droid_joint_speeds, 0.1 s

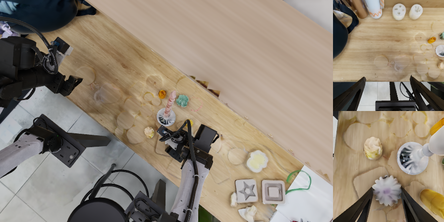R joints 10 102 53 -36 -30 -79, 282 -111 19, 0 51 -86, 100 0 0, 55. L joints 15 60 58 -59 8 14, 250 288 194, 51 -1 -86, -1 -100 0, 91. Camera 261 -98 868, 11 8 -99, 60 -80 0

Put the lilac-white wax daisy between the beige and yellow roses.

[0.01, -0.01, -0.01, 0.02, 0.00, 0.01, 0.45, 0.00, 0.00, 0.00, 0.00, 0.00, 0.00, 0.00]
